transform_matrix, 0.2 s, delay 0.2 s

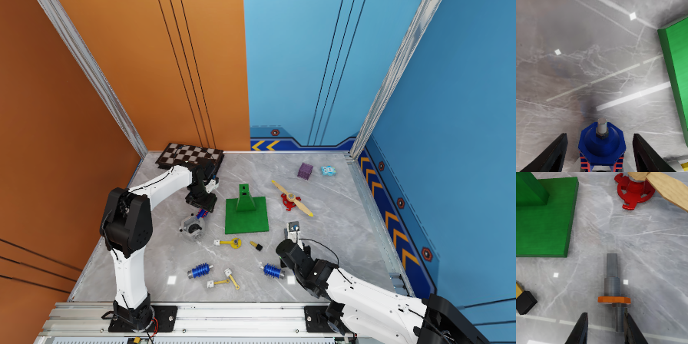R 218 -171 48, 70 10 -70, 9 -99 -5, 33. L 377 169 46, -1 0 -100, -41 -91 0, 63. Camera -54 -64 796, 64 1 -77, 0 -100 -1
right matrix: 0.704 0.094 0.704 0.218 0.032 -0.994 0.100 -0.171 0.709 -0.048 -0.703 0.048; gripper: 0.033
left matrix: 0.914 -0.405 -0.014 0.377 -0.405 -0.914 0.001 0.169 -0.013 0.004 -1.000 0.046; gripper: 0.063

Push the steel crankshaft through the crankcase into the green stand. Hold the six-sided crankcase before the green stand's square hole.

right matrix: 0.718 0.077 0.692 0.216 0.055 -0.997 0.054 -0.182 0.694 -0.001 -0.720 0.026; gripper: 0.032
left matrix: 0.914 -0.405 0.008 0.374 -0.405 -0.914 -0.006 0.170 0.010 0.003 -1.000 0.041; gripper: 0.062
